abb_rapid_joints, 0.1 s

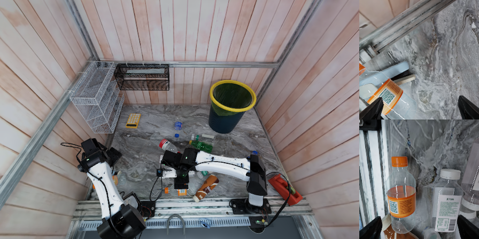R joints 72 111 97 -68 -3 -21, 119 80 121, -1 16 -99, 100 5 0, 89. L joints 37 59 56 -64 2 -20, 187 434 161, 34 20 -92, 80 -57 18, 91. Camera -110 87 895, 62 -2 -78, -3 -100 1
T_ROB_R: MoveAbsJ [72.0,111.1,97.1,-67.5,-3.3,-21.0], vmax, fine, tool0;
T_ROB_R: g_MoveTo 89.4;
T_ROB_L: MoveAbsJ [36.7,58.9,55.8,-64.1,2.0,-19.8], vmax, fine, tool0;
T_ROB_L: g_MoveTo 90.7;

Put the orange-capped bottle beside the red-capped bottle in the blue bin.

T_ROB_R: MoveAbsJ [77.0,110.1,93.0,-74.5,0.2,-14.8], vmax, fine, tool0;
T_ROB_R: g_MoveTo 90.4;
T_ROB_L: MoveAbsJ [42.6,55.8,53.8,-72.6,4.5,-32.5], vmax, fine, tool0;
